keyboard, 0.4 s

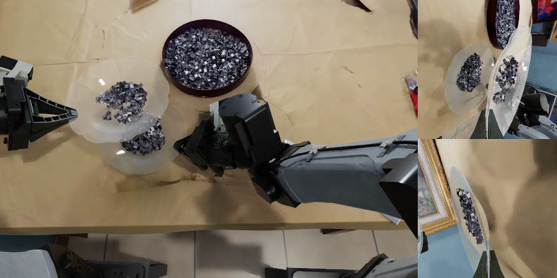R -68 503 206, -81 51 29, 46 86 -23, 4. L -244 400 225, 74 58 34, 52 -82 26, 4. Camera 548, -2 91 40, 100 2 0

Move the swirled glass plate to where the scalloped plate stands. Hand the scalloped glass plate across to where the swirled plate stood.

R> f1 x4 L> x4
